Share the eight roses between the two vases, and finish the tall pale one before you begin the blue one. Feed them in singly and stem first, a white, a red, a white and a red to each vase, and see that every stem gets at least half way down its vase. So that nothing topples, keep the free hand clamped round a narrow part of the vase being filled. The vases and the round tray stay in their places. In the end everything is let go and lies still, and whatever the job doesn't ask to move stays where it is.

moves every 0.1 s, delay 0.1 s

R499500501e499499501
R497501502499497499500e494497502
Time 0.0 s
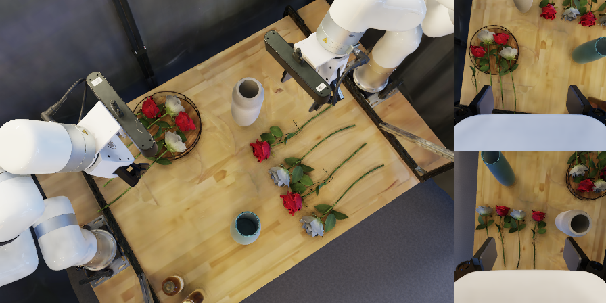C574 R542707343476594476561495421089e654673392 L451696307530592524437500577089e353686240

R493503505498494497500e488494504
R489505509497492495500e481492507
R486507512496490494500e475490509
R483510515494488493500e470490512
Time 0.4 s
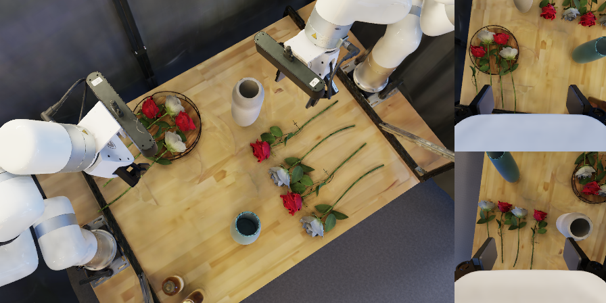C574 R538709346485594470570489430089e647671395 L451696307530592524437500577089e353686240

R480513517493487493500e465490514
R477517520491486493500e461491515
R476520522490485493500e458493516
R475524525489486493500e454496518
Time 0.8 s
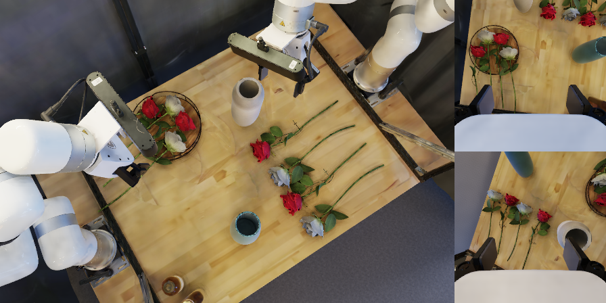C574 R531715353500591460582476447089e635668400 L451696307530592524437500577089e353686240

R475528526488485494500e452499519
R476532527487485494500e451503519
R477536528486486495500e451507518
R478539530486488496500e452510518
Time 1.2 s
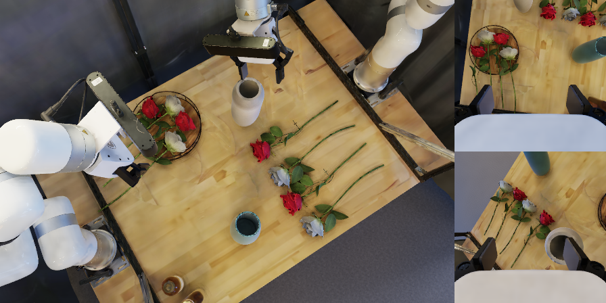C574 R521728364521581445590462478089e613668408 L451696307530592524437500577089e353686240

R481541528486489496500e454513518
R486541522486488497500e456516518
R488542522486490498500e459518516
R490541523487492499500e464519515
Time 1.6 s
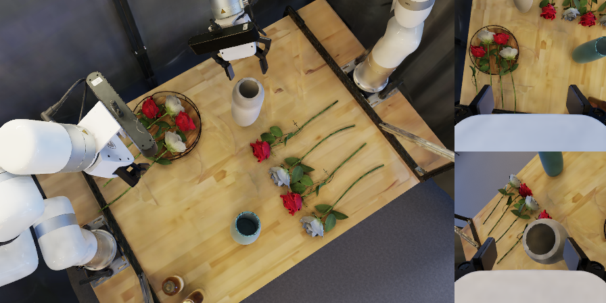C574 R515744374533567434591458503089e596674415 L451696307530592524437500577089e353686240

R493540522489494499500e468519513
R496536518489495500500e472519511
R498531516491496500500e477517509
R499526512493497499500e481515507
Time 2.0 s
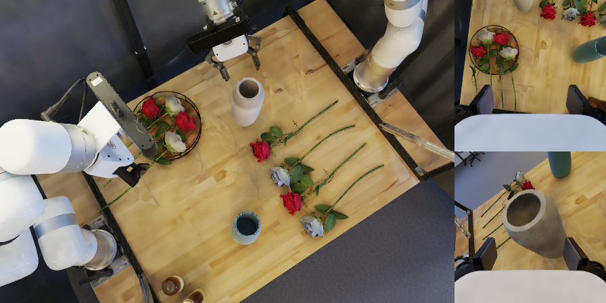C574 R514759382539556427590460518089e585681419 L451696307530592524437500577089e353686240

R499518508495498500500e486512505
R499511505497499500500e492507503
R499504502e497503502
hold
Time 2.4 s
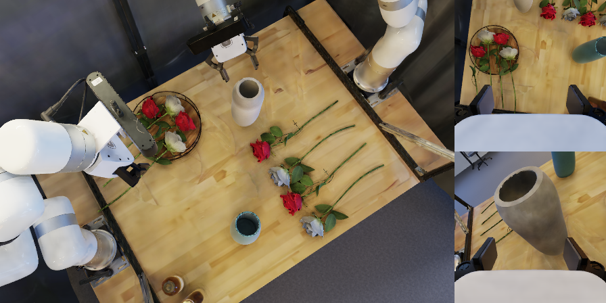C574 R513764384541552425589461522089e581684421 L451696307530592524437500577089e353686240

hold
hold
hold
R498503500499499501500e496503501
R494514499495496503500e486513503
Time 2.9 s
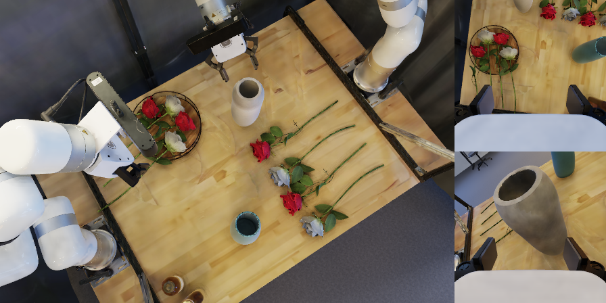C574 R513764384541552425590462522089e578687422 L451696307530592524437500577089e353686240

R490528497490492504500e473527505
R489542496486490505500e464540506
R489553496483489507500e462550506
R493560496482490507500e463557504
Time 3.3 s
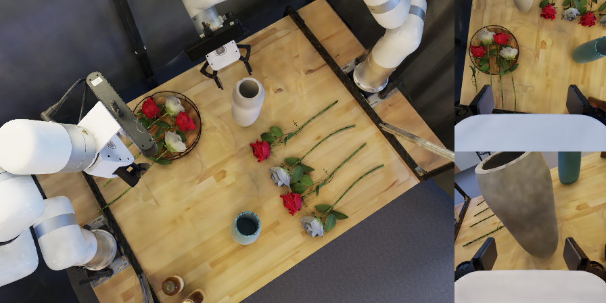C574 R509778382548541422588478542089e568699423 L451696307530592524437500577089e353686240

R497562495483491507500e469559502
R502558495486492506500e476555501
R504546495489494505500e484545500
R504529496493496503500e491528499
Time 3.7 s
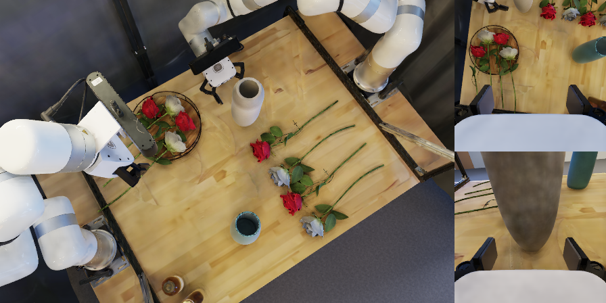C574 R509800380553529421583498555089e558718424 L451696307530592524437500577089e353686240

R502512499497499501500e496512499
R500503500
hold
hold
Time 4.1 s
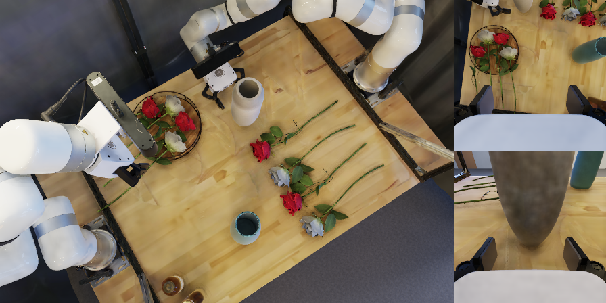C574 R509803380554528420583500556089e557723424 L451696307530592524437500577089e354686240

hold
L503505503e503498499
L511520511499499503500e510492498
L518543520498499507500e521484497
L521567529496498510500e531478497
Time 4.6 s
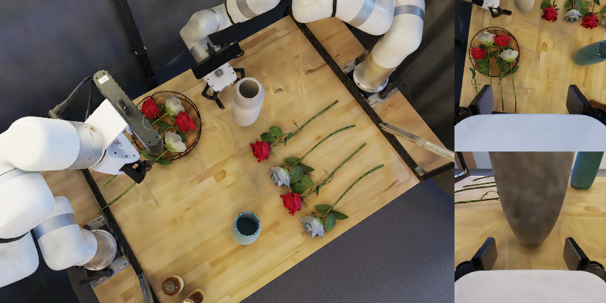C574 R509803380554528420583500556089e557723423 L455703312527593525436498577089e359683239

L515587533493497511500e538475500
L504603533491496512500e543474504
L490613529490495512500e546476509
L477616520489494511500e545478515
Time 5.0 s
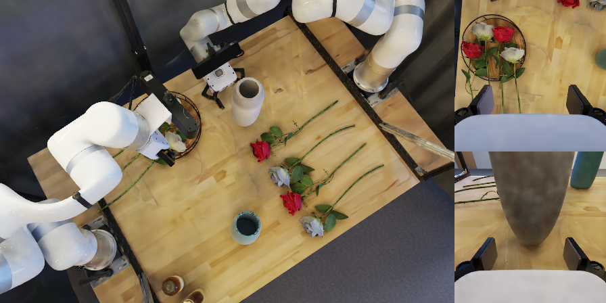C574 R509803380554528420583500556089e557723423 L459741326514598517433496574089e374674240

L465612508488494510500e542482520
L459600496489494508500e537486522
L459582489490494507500e530490521
L466561485492495505500e522493518
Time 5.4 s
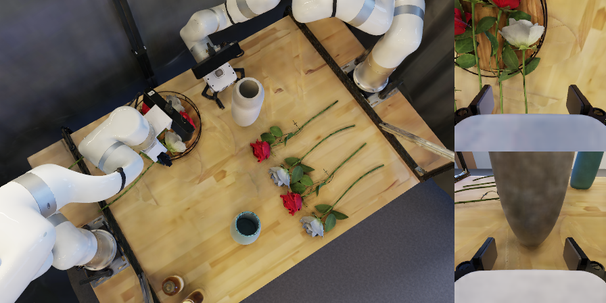C574 R509803380554528420583500556089e557723423 L444780328503600504427499568089e388668247

L479536488495497503500e513496512
L491515493497499502500e505499505
L498503499
hold
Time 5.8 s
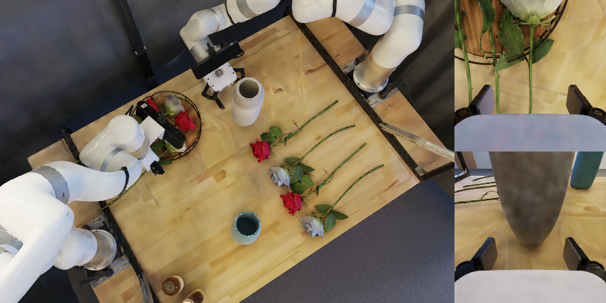C574 R509803380554528420583500556089e557723423 L439789325500600500425500566089e393666251

hold
hold
R503501496 L500506500500500500460
R506503491 L500512500500500500460
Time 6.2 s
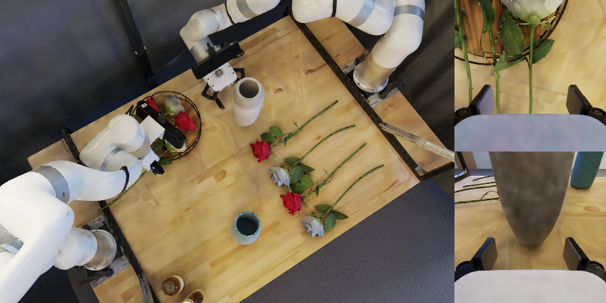C574 R510804379554528420583500556089e557723423 L439790326500600500425500566080e393666252

R507504489 L499516498500500500460
R506503492 L499512497500500500460
R506502492 L499509497499500500470
R506503491 L500508499499500500482
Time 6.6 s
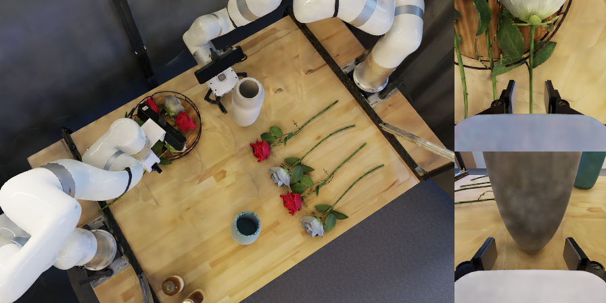C574 R512805376554528420583500556089e557721422 L439795326500600500425500566023e396666255

R506503491 L499508499500500501494
R506503492 L500507499
R505502492 L500506499
R505502493 L500505499
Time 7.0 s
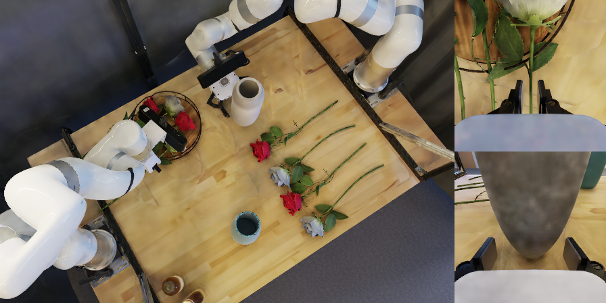C574 R514807372554528420583500556089e557719420 L439797326500600501425499566018e397665257

R504502494 L500505499
R504502495 L500505499
R503501495 L500505499
R502501496 L500503499
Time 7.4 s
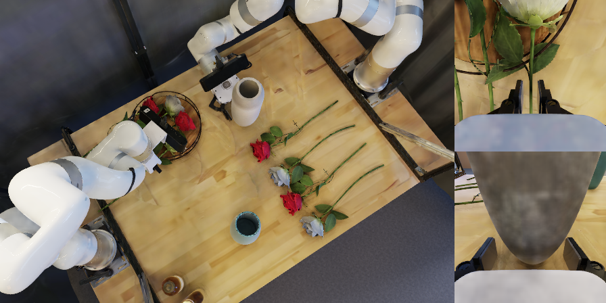C574 R516807370554528420583500556089e557718419 L439799326500600501425499566018e398665259

R502501497 L499503499
R502501497 L500504499
R502501496 L500505499
R502501496 L500505499
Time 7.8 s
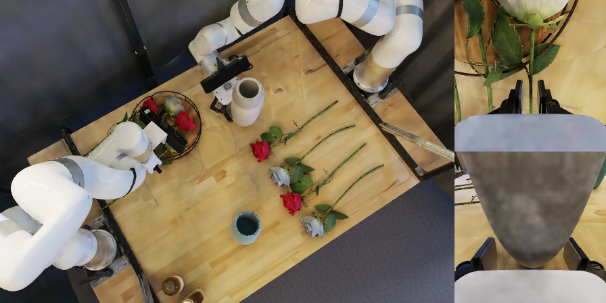C574 R517808369554528420583500556089e557718419 L439800326500600501425499566018e399665260

R502500497 L500504499
R502500497 L500504499
R502501497 L500503499
R502501497 L499503499
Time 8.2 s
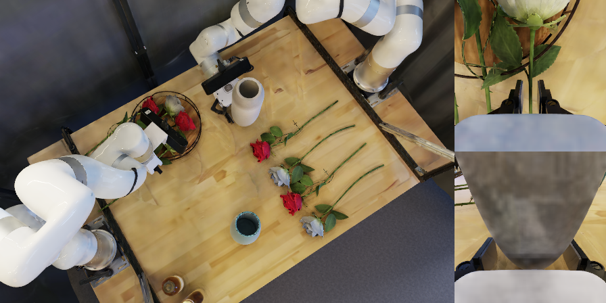C574 R517808368554528420583500556089e557717418 L439802325500600500425499566018e400665262

R501501498 L500503499
R501500498 L500504499
R502501497 L500504499
R502501497 L499504499
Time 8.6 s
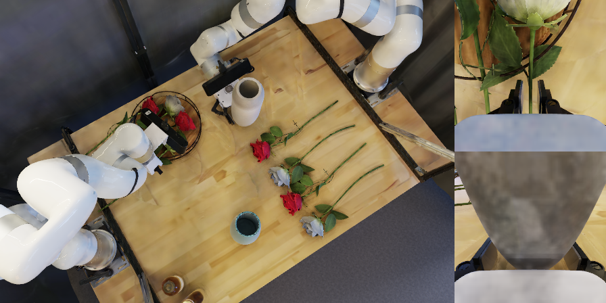C574 R518809367554528420583500556089e558717418 L439803326500600501425499566018e401665263

R502500497 L500503499
R501500498 L500503499
R501501498 L500503499
L500502499
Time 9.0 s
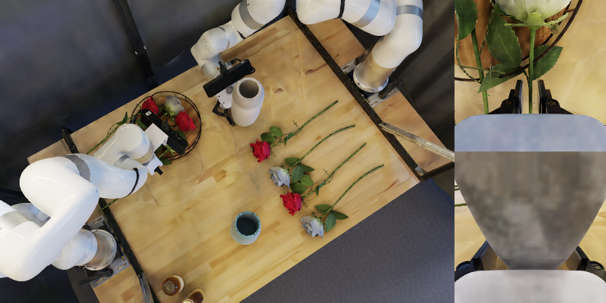C574 R518809367554528420583500556089e558716418 L439804325500600501425499566018e402665264

hold
hold
hold
R500500499500500500477 L500500500500500500482
R500500500500500500477 L500500500500500500482
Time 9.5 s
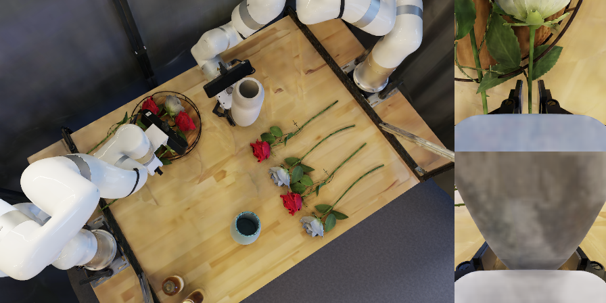C574 R518809366554528420583500556084e558716418 L439804325500600500425499566010e402665264

R500500500500500500482 L500500500500500500490
R500500500500500500490
R500500500500500500490
R500500500500500500490
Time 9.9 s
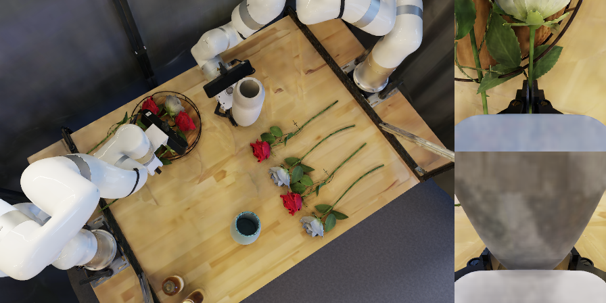C574 R518809366554528420583500556076e558716418 L439804325500600500425499566003e402665263

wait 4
L499495502
L497490505
L498486508
L498485508
L499489506
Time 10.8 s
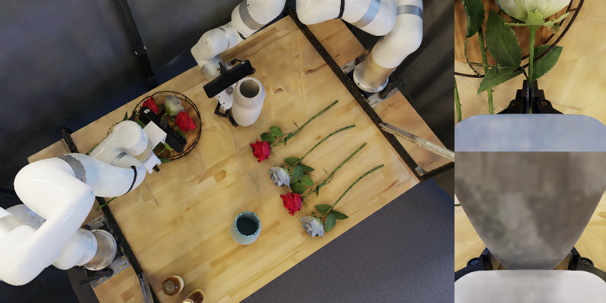C574 R518809366554528420583500556076e558716418 L438800327499600500425500566003e399665261

L500489504
L500487501
L501484502
L501484503
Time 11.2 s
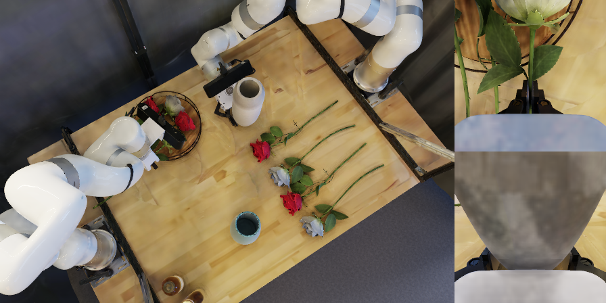C574 R518809366554528420583500556076e558716418 L438795327499600500425500566003e397665257

L501486503
L501492502
L501497501
hold
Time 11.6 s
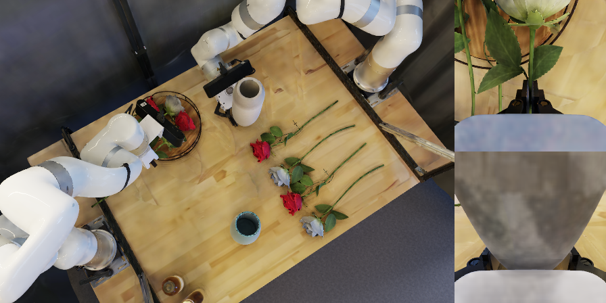C574 R518809366554528420583500556076e558716418 L438792327500600500425500566003e395666254

hold
L506495508502500498498e500500502
L525482528507500494498e500499506
L550462552515499488498e502499512
L571440571521498482498e503499515
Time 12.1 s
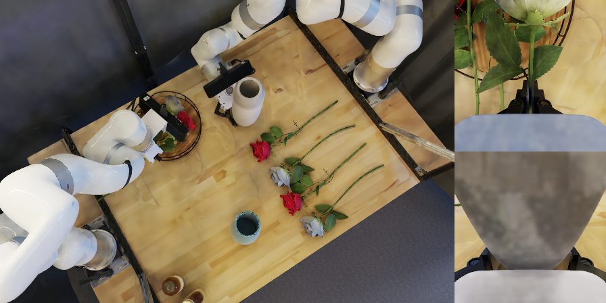C574 R518809366554528420583500556076e558716418 L449784339509599512424499565003e395666257

L586417578525498478498e505499518
L595395578527498474498e509499520
L597376569528498470498e512500519
L592365554526498468498e515500517
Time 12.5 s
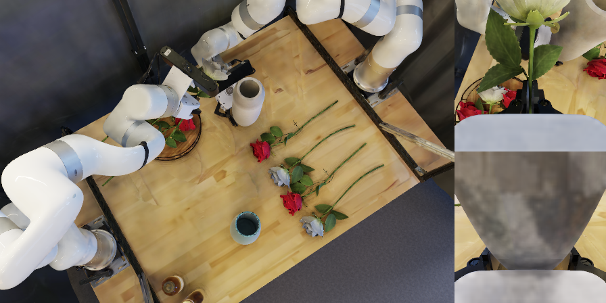C574 R518809366554528420583500556076e558716418 L488742369542577548423503563003e398665263

L581362536524500469498e516501515
L567368519521501471498e516501512
L550385507517501474498e515501508
L534411499513501480498e512501505
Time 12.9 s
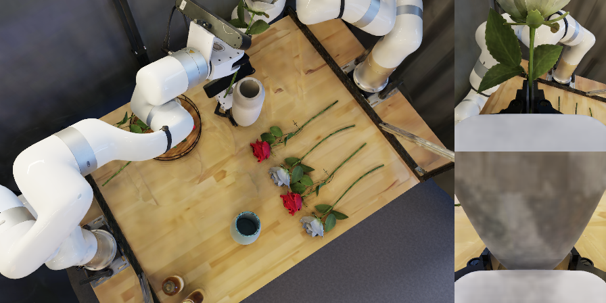C574 R518809366554528420583500556076e558716418 L517688378568535565428516567003e404666268

L519448497508501489498e507501503
L507480499503500496498e503500502
L499497502
L499500502
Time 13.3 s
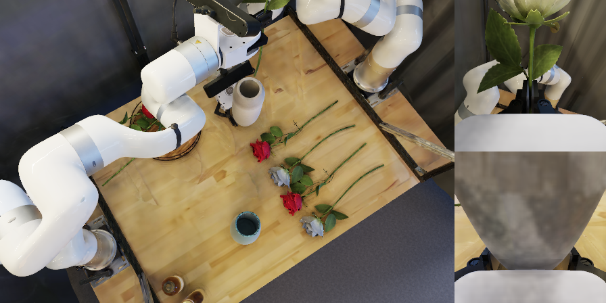C574 R518809366554528420583500556076e558716418 L522675377571524567429519568003e406666269

hold
hold
hold
hold
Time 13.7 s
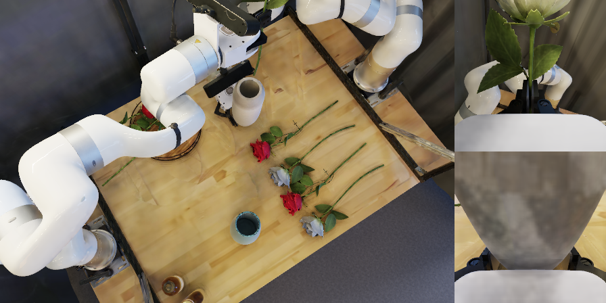C574 R518809366554528420583500556076e558716418 L522675377571524566430519569003e406666269

L500506500
L500512500
L500517500
L499517501
L499514501
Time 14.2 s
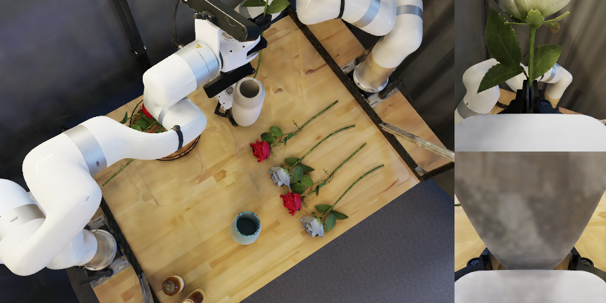C574 R518809366554528420583500556076e558716418 L523680376571523566430519569003e407666270

L499514502
L499515502
L499517502
L498517503500500501498
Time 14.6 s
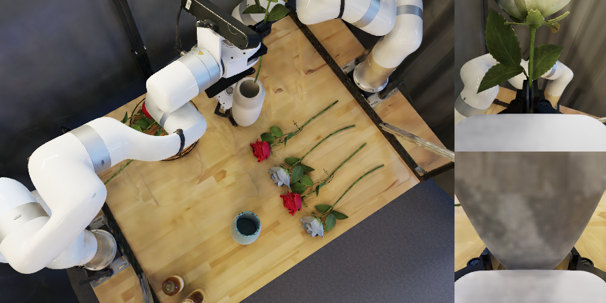C574 R518809366554528420583500556076e558716418 L523685376571523566430519569003e408666270

L499517502
L498517503500499502498
L499517502
L502513498
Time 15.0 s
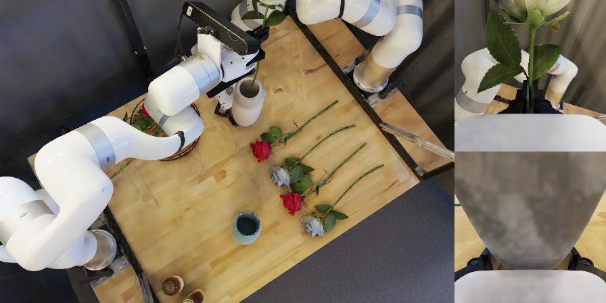C574 R518809366554528420583500556076e558716418 L523691377571524567429517569003e410666271

L503514499501500502498
L503514500
L504517499501500503498
L504517499501500503498
